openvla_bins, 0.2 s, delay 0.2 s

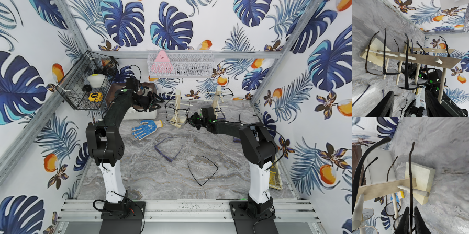R 80 22 899, -65 -7 76, 52 69 50, 9. L -88 -77 780, 80 8 59, 51 -60 -61, 47. Camera 794, 0 -62 -78

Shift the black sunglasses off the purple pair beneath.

132 122 126 131 130 130 74 128 128 128 128 128 128 130
